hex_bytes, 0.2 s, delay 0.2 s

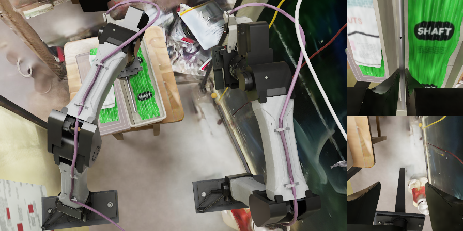R 189 782 266, -7 88 47, 98 -2 19, 66. L -91 920 305, -12 98 15, 96 7 27, 7. Camera 1028, 5 98 20, 100 -5 0

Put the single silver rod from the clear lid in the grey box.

7F97FD8067FA7FD80C3DC7EE803853800800800FFF
